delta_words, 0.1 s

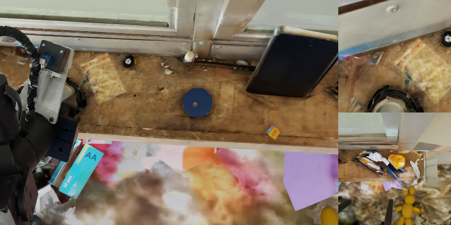R 382 407 8, 3 89 46, 100 1 -7, 93. L -141 696 102, 19 80 57, 94 2 -35, 33. Camera 726, 1 99 11, 100 -1 0

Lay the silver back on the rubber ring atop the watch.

R right 0 L right 1 up 1 away 1 tipaway 0 close 4
